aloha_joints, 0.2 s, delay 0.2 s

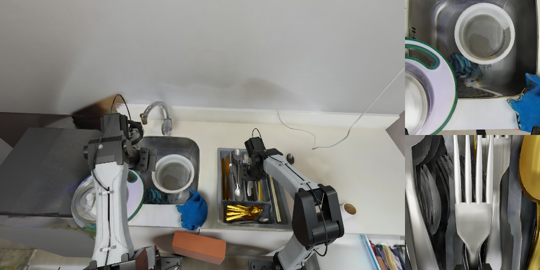R joints 14 101 71 -49 2 15, 351 -145 69, 21 2 -98, 0 -100 -2, 16. L joints 13 78 98 -85 6 12, 274 277 293, 43 -1 -90, 0 -100 1, 92. Camera -69 72 877, 63 0 -78, 3 -100 3
[0.232, 1.358, 1.708, -1.486, 0.110, 0.211, 1.00, 0.251, 1.759, 1.243, -0.851, 0.037, 0.256, 0.18]

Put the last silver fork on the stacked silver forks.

[0.232, 1.358, 1.708, -1.486, 0.110, 0.211, 1.00, 0.263, 1.764, 1.215, -0.803, 0.065, 0.271, 0.00]
